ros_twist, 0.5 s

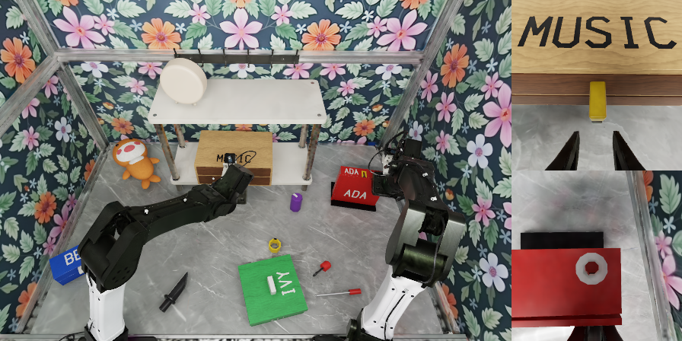R 433 -455 119, 43 -8 -90, -18 -98 0, 10. L 442 24 126, 77 -3 -64, -3 -100 1, 33. Camera -130 -44 883, 64 -1 -76, 0 -100 1

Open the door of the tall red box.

right_twist: {linear: {x: -0.080, y: 0.036, z: -0.003}, angular: {x: 0.06, y: 0.10, z: -0.69}}
right_gripper: {position: 0.006}
left_twist: {linear: {x: 0.000, y: 0.000, z: 0.000}, angular: {x: 0.00, y: 0.00, z: 0.00}}
left_gripper: {position: 0.034}
